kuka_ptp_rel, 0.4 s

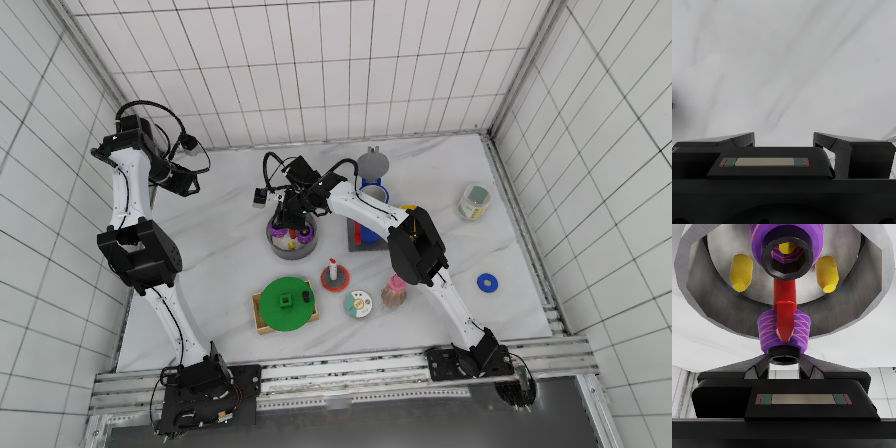R joints 43 139 122 -40 -27 -34, 386 156 97, 5 68 -73, -100 9 1, 29. L joints 15 127 129 -77 14 43, 479 385 166, 30 -17 -94, 51 86 0, 56. Camera -121 13 933, 50 -2 -86, -7 -100 -2

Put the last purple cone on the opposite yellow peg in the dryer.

R: PTP_REL {A1 -0.09, A2 0.17, A3 -2.16, A4 2.34, A5 -0.05, A6 -0.08}
R: GRIP(22.0)
